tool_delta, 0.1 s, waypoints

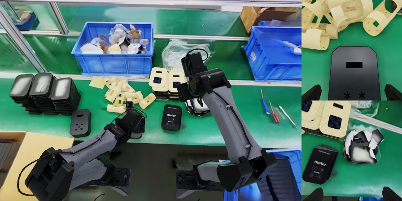R 176 576 428, 17 84 52, 95 -28 13, 83. L -99 785 392, 5 75 66, 100 -3 -4, 92. Camera 846, -1 83 55, 100 1 0

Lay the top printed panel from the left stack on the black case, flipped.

R529457520475508486499 L542465451503496503501
